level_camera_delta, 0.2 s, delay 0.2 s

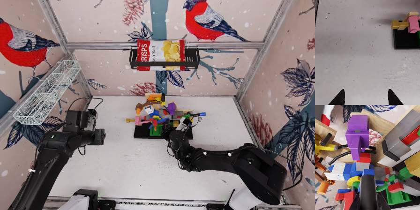R 32 628 467, -27 19 94, 57 82 0, 21. L -287 586 379, 2 80 60, 100 0 -3, 57. Camera 802, -1 72 70, 100 2 0

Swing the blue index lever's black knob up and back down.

R513519502500503514499 L500500500500500500501
